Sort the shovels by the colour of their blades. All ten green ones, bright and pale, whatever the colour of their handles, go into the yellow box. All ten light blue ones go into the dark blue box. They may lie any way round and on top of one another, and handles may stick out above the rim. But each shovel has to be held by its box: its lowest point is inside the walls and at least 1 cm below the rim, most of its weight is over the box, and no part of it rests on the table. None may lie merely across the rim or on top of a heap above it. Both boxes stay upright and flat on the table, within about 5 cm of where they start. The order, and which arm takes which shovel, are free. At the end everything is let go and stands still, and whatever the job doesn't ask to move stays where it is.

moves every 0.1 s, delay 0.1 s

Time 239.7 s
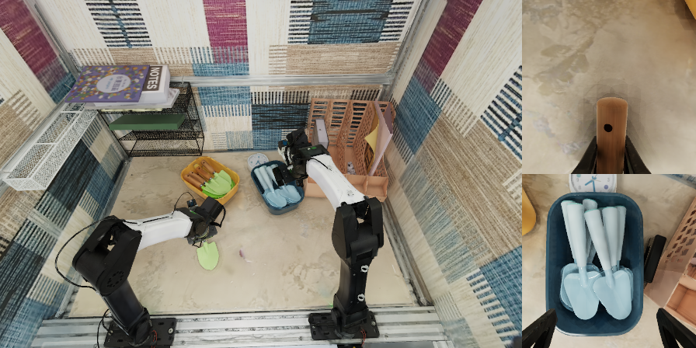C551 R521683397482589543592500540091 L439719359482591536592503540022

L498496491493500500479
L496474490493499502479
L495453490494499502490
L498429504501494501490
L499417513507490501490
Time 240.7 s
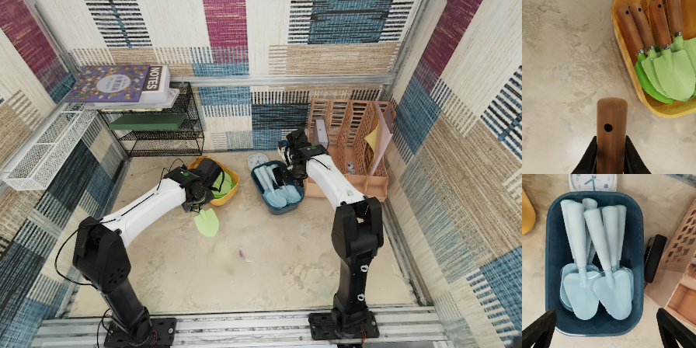C551 R521683398482589542592500540091 L438685376473587542584500555022

L493496541503491501490
L497497521502495500490
L499498511501497499490
L500501505
L500502505
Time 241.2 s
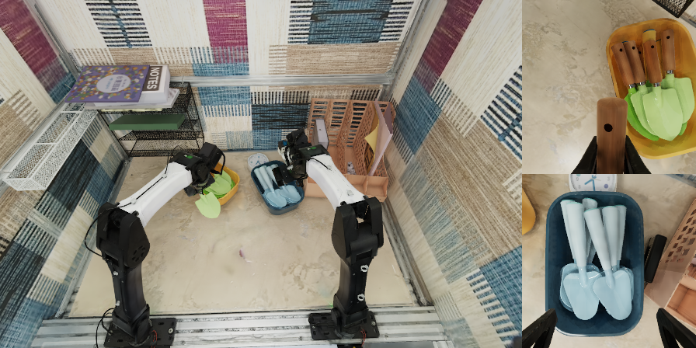C551 R521683398482589542592500540091 L436683387467585541579500562022

L501501506
L501501507
L501501506
L501502504
L501502502
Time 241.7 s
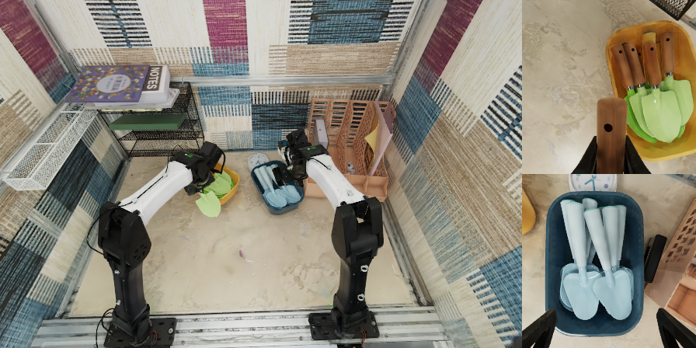C551 R521683398482589542592500540091 L436683388467585541578499563022

hold
hold
hold
L500502510501500498490
L500505520501500497490
L495513542501500495490
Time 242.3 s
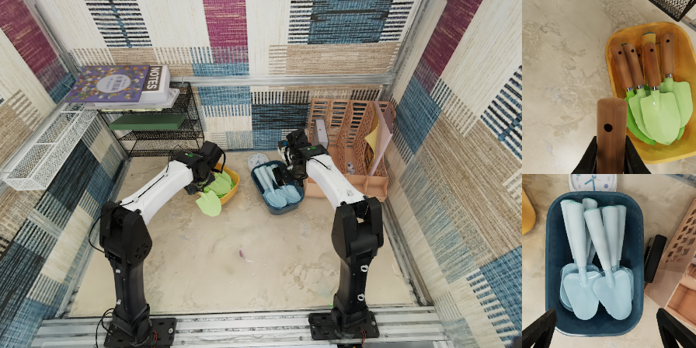C551 R521683398482589542592500540091 L436684390467585541577498564022

L491520558501500493490
L488529567500501495490
L488535568499502498490
L496538551499503500490
L503540532498504502490
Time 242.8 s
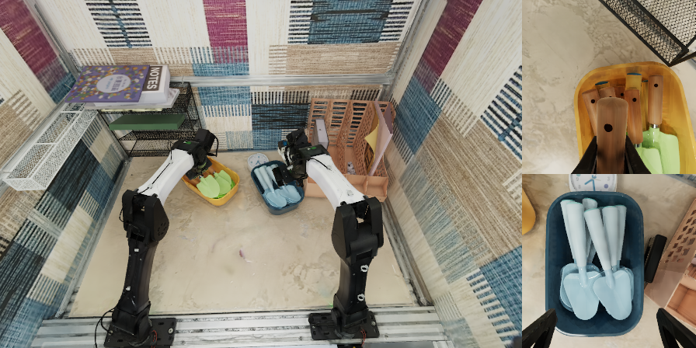C551 R521683398482589542592500540091 L429693415468585542573493568022

L506533510496505502490
L508522506498505501490
L508509504500504500514
L507506502500503500514
L507507499499503500513
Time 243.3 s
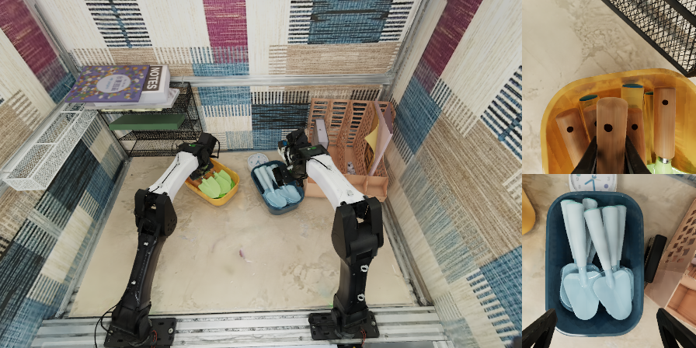C551 R521683398482589542592500540091 L428703420467586540574497568028

L506507498498503500500
L506500493497503501500
L507493489496503501500
L516474478498503501520
L525455470500503500520
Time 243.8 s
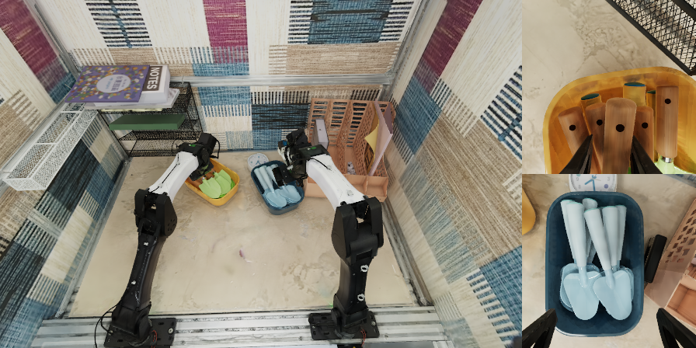C551 R521683398482589542592500540091 L428703419467586539574498568039

L536443456509493493540
L542434447517483486532
L534445450517480486525
L526458465516482487509
L512480483510487492500
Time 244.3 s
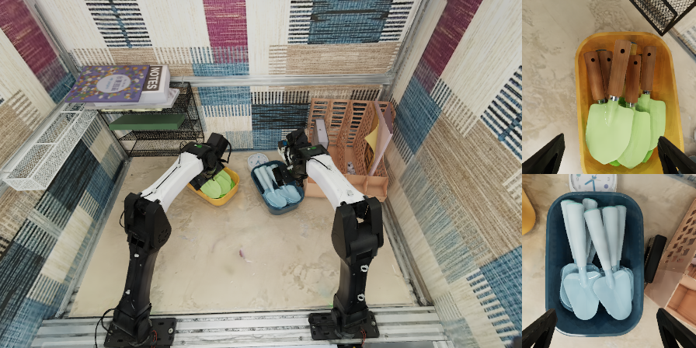C551 R521683398482589542592500540091 L444684401472585545565482574091

L500496491504491496500
L497499497503495499500
L497498497502497500500
L498497497
L498495498
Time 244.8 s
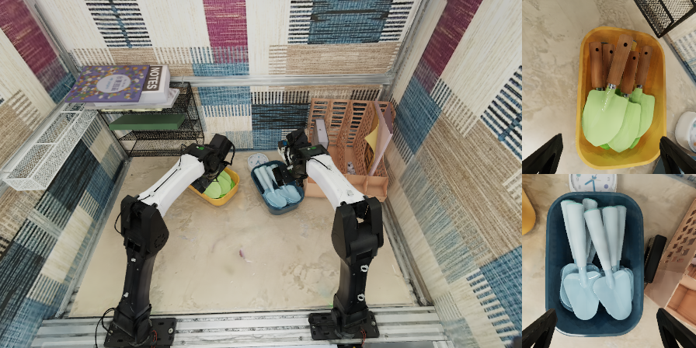C551 R521683398482589542592500540091 L444684399472585545559479578092

L498495498
L499495498
L500494499
L501494500
L501496500
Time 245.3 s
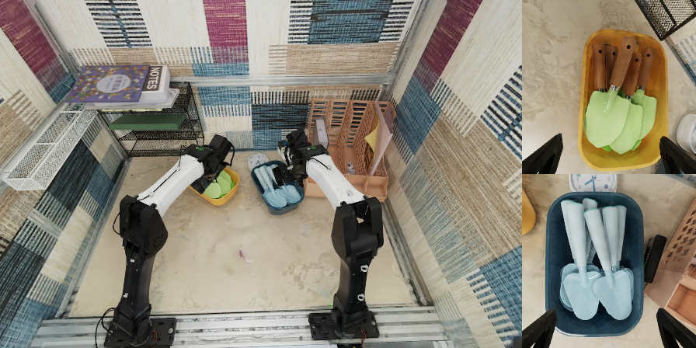C551 R521683398482589542592500540091 L443684399471584545558478578092

hold
hold
hold
hold
hold
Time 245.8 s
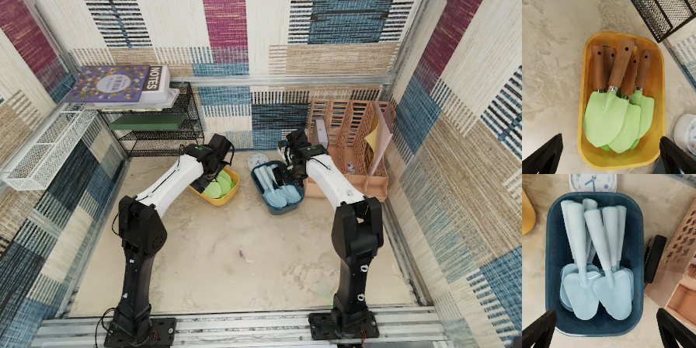C551 R521683398482589542592500540091 L443683399471584546558478578092

hold
hold
hold
hold
hold
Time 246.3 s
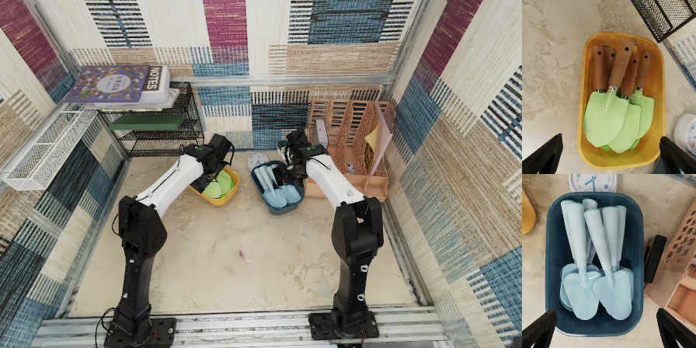C551 R521683398482589542592500540091 L443683399471584546558478578092

hold
hold
hold
hold
hold
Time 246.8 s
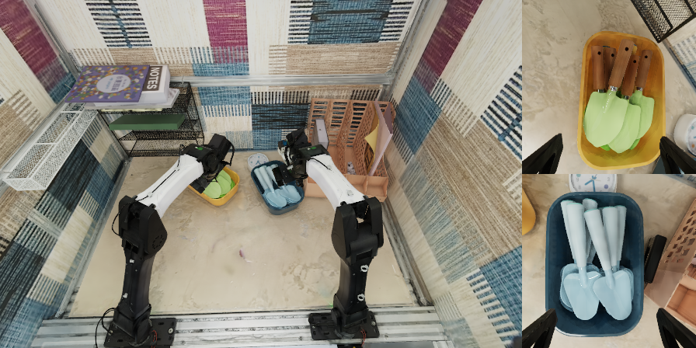C551 R521683398482589542592500540091 L443683399471584546558478578092

done
